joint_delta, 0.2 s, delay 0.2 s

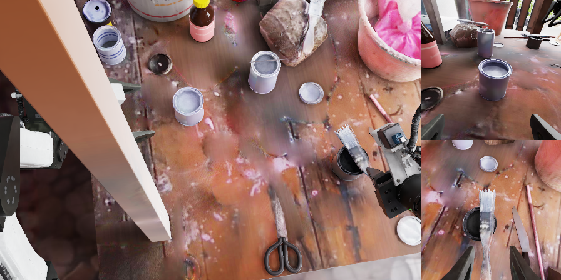R joints 5 58 31 -24 -13 -24, 271 -245 103, 60 28 -75, 53 -84 10, 40. L joints 6 114 37 38 70 36, 359 189 51, 36 -91 -21, -93 -38 2, 94. Camera 21 30 956, 31 3 -95, 8 -100 0

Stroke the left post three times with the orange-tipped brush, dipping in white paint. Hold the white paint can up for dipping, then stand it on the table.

R500498500502499498500 L490530518536539497500
